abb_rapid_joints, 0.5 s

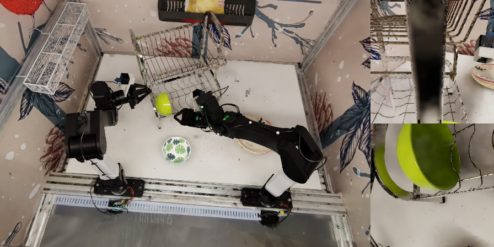R joints 50 94 59 -4 -12 46, 275 67 147, 34 72 -61, 28 -69 -66, 55. L joints 12 93 36 60 77 -3, 358 214 215, 43 -90 0, -90 -43 1, 18. Camera -176 32 951, 47 2 -88, 7 -100 1
T_ROB_R: MoveAbsJ [49.9,93.6,59.5,-4.1,-11.7,46.0], vmax, fine, tool0;
T_ROB_R: g_MoveTo 55.2;
T_ROB_L: MoveAbsJ [11.9,92.5,35.9,59.9,76.6,-3.5], vmax, fine, tool0;
T_ROB_L: g_MoveTo 18.1;

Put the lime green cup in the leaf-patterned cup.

T_ROB_R: MoveAbsJ [40.9,103.3,61.2,15.7,-29.8,67.9], vmax, fine, tool0;
T_ROB_R: g_MoveTo 55.7;
T_ROB_L: g_MoveTo 0.0;
